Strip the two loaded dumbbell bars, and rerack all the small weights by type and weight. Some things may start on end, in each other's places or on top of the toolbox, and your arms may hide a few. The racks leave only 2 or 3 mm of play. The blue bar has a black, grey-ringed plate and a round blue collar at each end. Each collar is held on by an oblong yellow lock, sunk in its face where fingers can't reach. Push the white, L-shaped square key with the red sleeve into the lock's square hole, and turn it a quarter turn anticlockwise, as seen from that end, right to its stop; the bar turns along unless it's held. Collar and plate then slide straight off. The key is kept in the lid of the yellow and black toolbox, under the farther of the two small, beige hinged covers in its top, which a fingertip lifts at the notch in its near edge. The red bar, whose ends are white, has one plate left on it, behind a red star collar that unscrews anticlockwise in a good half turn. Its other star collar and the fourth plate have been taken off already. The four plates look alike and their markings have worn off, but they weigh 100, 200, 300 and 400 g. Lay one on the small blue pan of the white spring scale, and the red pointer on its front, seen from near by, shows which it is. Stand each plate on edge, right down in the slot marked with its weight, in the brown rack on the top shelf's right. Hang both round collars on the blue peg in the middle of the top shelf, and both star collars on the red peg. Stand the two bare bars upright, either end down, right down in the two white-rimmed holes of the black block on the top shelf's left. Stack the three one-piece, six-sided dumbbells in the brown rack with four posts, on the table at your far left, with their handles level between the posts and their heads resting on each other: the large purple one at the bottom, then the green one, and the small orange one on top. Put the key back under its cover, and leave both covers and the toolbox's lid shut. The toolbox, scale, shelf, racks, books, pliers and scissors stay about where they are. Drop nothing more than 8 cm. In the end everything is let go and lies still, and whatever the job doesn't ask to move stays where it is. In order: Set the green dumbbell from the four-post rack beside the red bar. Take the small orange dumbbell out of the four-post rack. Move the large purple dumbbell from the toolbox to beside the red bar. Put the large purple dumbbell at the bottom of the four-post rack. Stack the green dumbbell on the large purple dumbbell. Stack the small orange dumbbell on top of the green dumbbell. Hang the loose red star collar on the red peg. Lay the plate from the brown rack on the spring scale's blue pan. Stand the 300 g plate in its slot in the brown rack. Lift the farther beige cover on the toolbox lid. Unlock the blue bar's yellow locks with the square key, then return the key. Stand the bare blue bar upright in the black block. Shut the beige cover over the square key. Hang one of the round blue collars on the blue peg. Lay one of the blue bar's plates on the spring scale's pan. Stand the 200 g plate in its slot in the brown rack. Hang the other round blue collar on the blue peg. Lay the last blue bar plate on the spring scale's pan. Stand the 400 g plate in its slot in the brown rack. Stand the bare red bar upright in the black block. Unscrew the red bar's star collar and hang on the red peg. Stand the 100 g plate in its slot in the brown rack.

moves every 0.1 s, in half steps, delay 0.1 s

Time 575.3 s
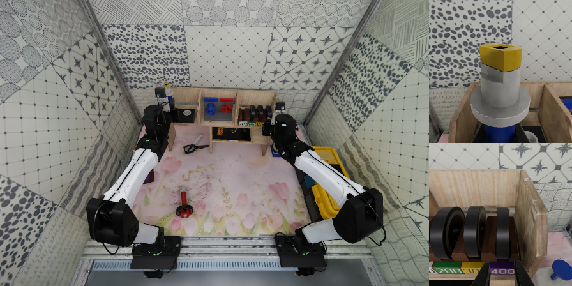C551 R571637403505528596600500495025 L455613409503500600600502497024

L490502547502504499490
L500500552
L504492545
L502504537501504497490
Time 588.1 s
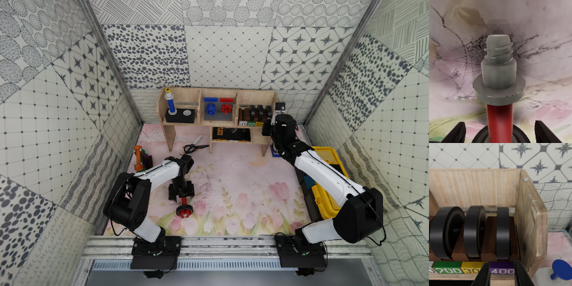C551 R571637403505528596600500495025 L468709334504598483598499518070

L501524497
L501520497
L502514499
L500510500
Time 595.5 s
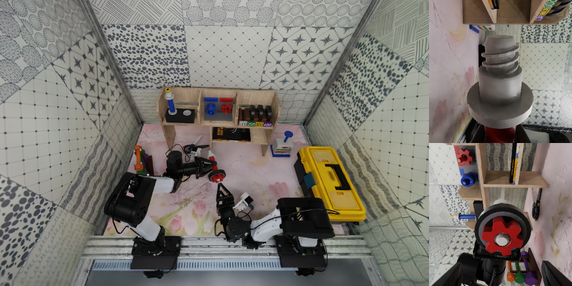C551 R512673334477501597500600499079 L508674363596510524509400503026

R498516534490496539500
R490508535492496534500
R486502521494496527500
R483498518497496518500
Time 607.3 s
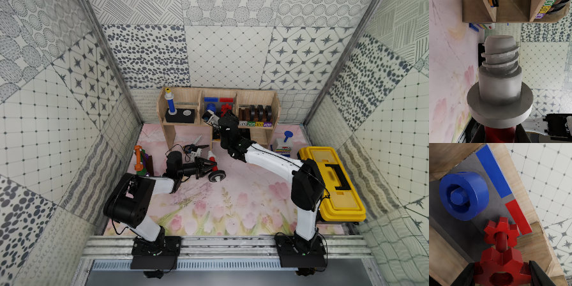C551 R520638410501514599550414512053 L508674362597510524509400503026

R495500510
R496500508
R499500504
hold
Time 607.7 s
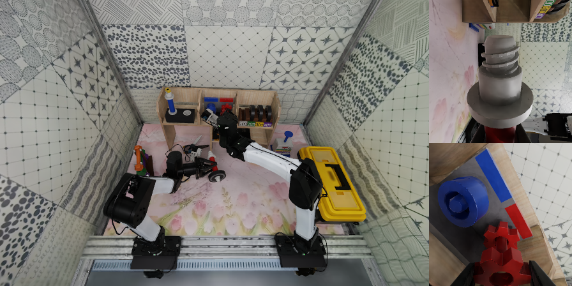C551 R519638411501514599550414512053 L508674362597510524509400503026

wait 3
R499502503
R499502504
R499502511
R501504515
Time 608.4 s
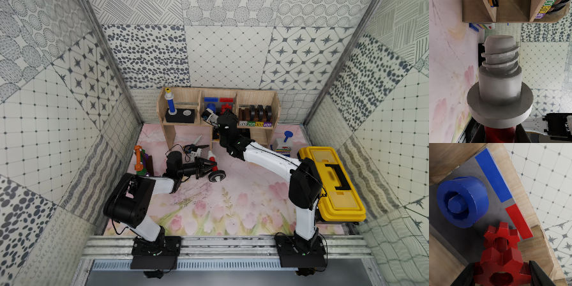C551 R519638412501515599550414512053 L508674362597510524509400503026

R500502513
R500504513
R499502511
R499502511
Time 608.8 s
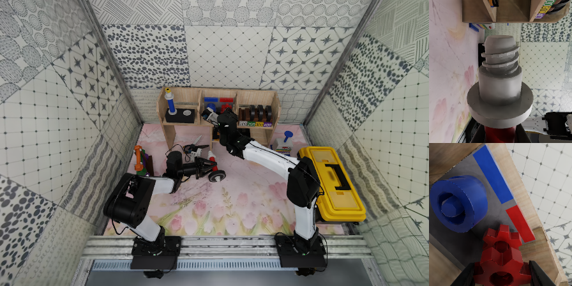C551 R519639414501515599550414512053 L508674362597510524509400503026

R501500508
R499500504
hold
hold
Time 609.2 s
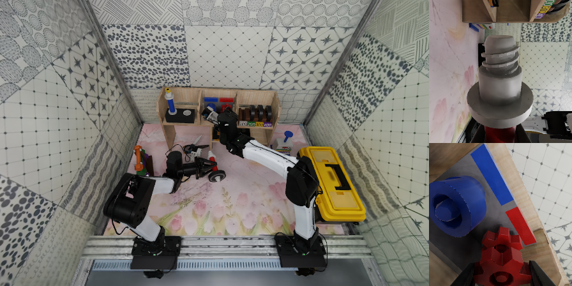C551 R519639416501515599550414512053 L508674362597510524509400503026

hold
R499502504
R501502508
R500502513
R501502515
R499502517
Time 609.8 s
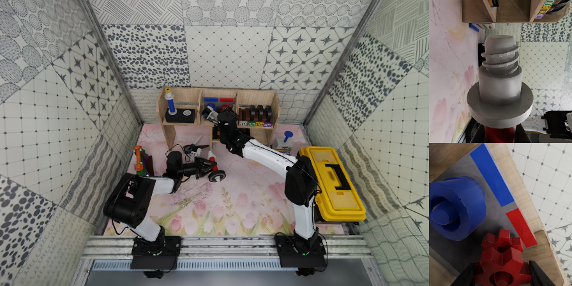C551 R519639417501515599550414512053 L508674362597510524509400503026

R501502515
R500502513
R500502506
hold
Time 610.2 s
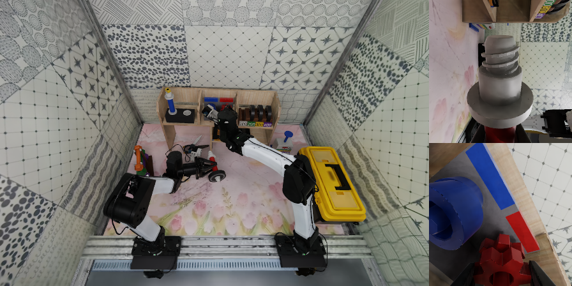C551 R520639420501515599550414512053 L508674362597510524509400503026

hold
hold
R500498500501500497515 L501502497
R502496499502500499515 L503502495
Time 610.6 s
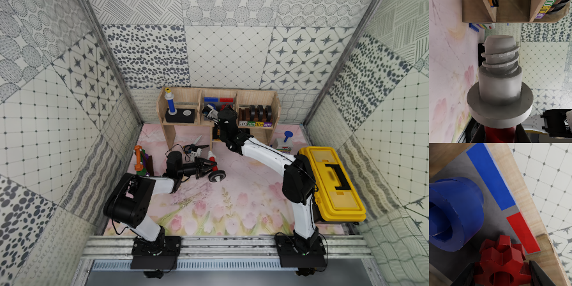C551 R520639420501515599550414512053 L508674362597510524509400503026

R501488477502500499514 L503502495
R501480451
R496494422494488496500
R488502392486478490500
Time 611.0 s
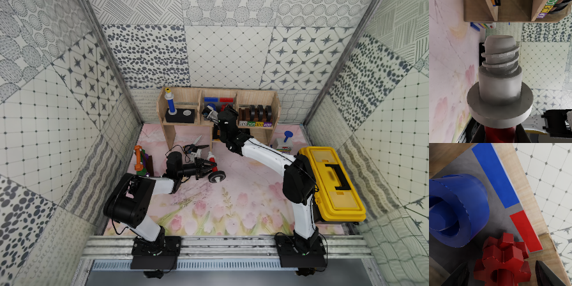C551 R520642417501517599547413514067 L508675362597510524510401503026

R495516373466454480500 L503496501
R501540367448434471500
R512544363438424470470
R513546359430422472470
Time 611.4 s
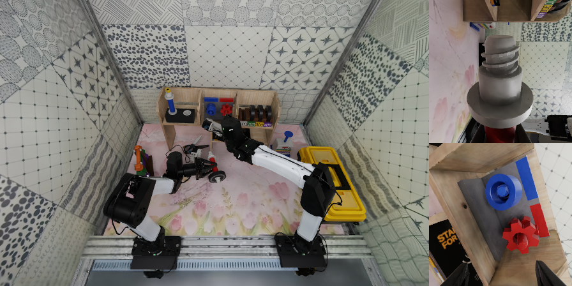C551 R518642398478535591532414540053 L509674362597510524510400503026

R514554355423424477484
R516560348418426480500
R509564348414430488500
R509566348410434494500
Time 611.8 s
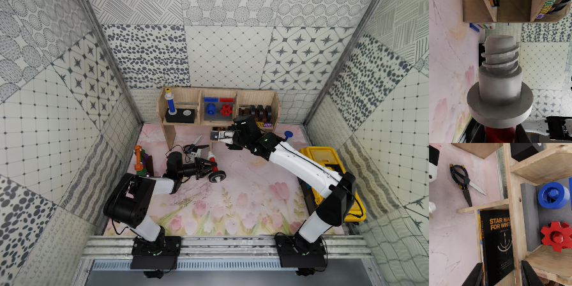C551 R520646384458561567509430570038 L509674362597510524510400503026

R507552348409440504500
R506542351407444511500
R505542360409450519500
R504536368411456523500
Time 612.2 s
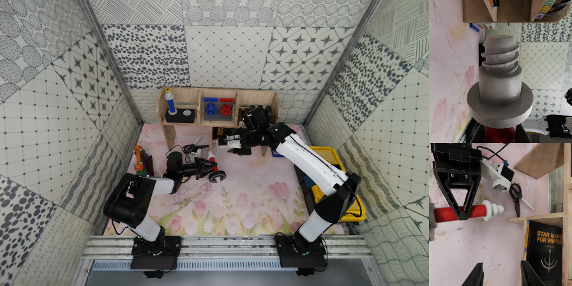C551 R522649368442577527490460591038 L509674362597510524510400503026

R505550381418468520500
R505560393426478518500
R489556413446484514500
R472546433465488509500
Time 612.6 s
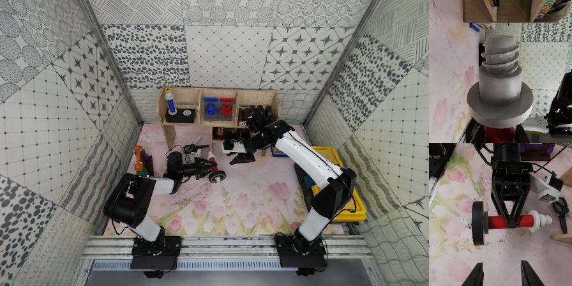C551 R523658355434574490480495598038 L509674362597510524510400503026

R473520454480492509500
R478512465485494505500
R493512471484496501500
R500514473485498499500
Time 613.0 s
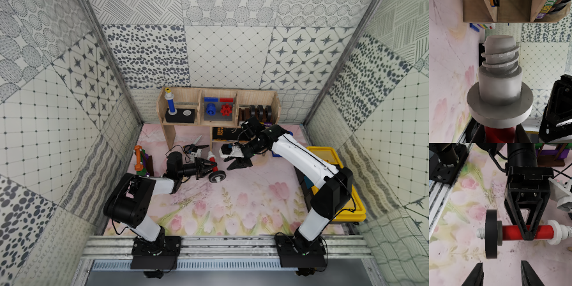C551 R520659353431572487477496597038 L509674362597510524509400503026

R500514473485498499500
R500512473485498499500
R500512475485498499500
R501510479489498499500
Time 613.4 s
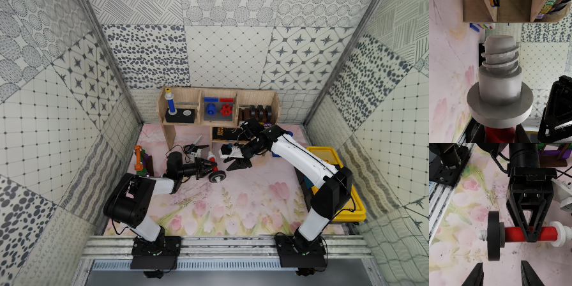C551 R519659352431571485477498597038 L509674362597510524509400503026

R504508486493500498500
R504504492
R501498497
R500496500
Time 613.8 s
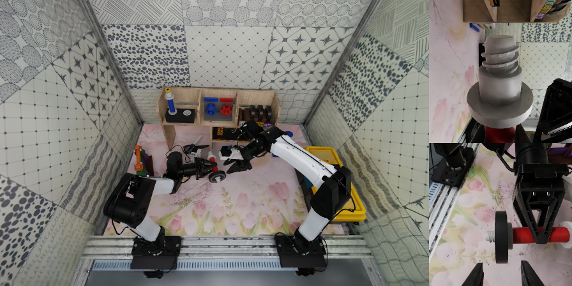C551 R519661350432571482477502597038 L509674362597510524509400503026

R500496500
R500496500
R501496502
R501496502
R501496502
R501496502
R501496502
R501496502
R501496502
R501496502
R501496502
R501496502
R500496500
R494500502
R489506504505498503500
R481516500
R476524497
R479530494500498500500
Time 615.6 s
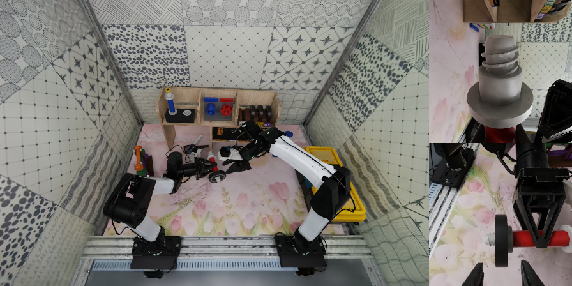C551 R517662349431570482475501597038 L509674362597510524509400503026

R482528497
R485526501
R485528501
R485530501
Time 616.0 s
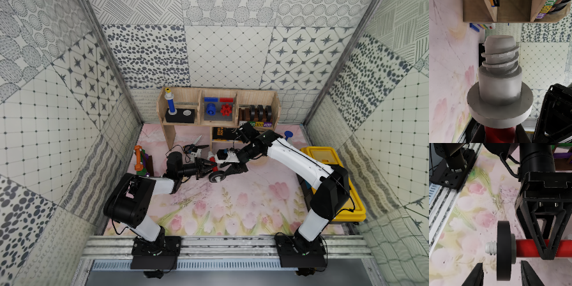C551 R515663348431569481474500597038 L509674362597510524509400503026

R490526503
R490526503
R490528503
R492530502
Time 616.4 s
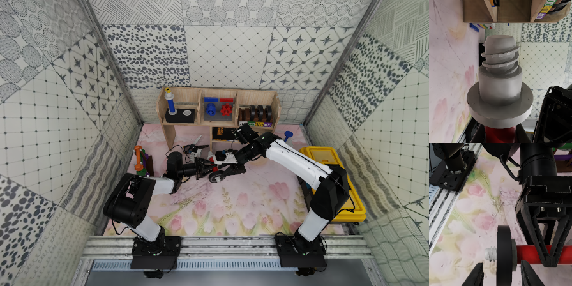C551 R513664347430569481474499596038 L509674362597510524509400503026

R497528503
R500526506498502494500
R500526506498502494500
R502526506498502494500
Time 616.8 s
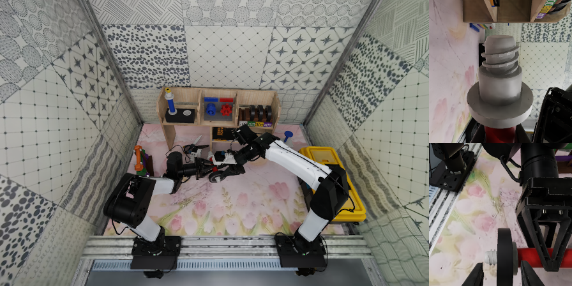C551 R512664347430569481474499596038 L509674362597510524509400503026

R501526504498502494500
R501524504498502494500
R499518504
R499512503
R498506501
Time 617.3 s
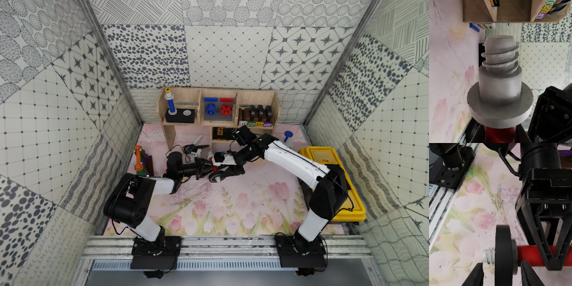C551 R513667348431570482475500597038 L509674362597510524509400503026

hold
hold
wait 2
R500500500498500501462
R500498500499500503462
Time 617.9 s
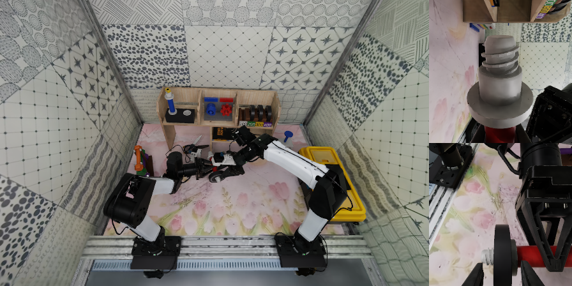C551 R512667348431570482475500597026 L509674362597510524509400503026

R502484480500500506485 L496504506500498500490
R505468463501498510485 L490506509499496503490
R505468465501498508485 L491504511
R508468453500496506490 L494504508
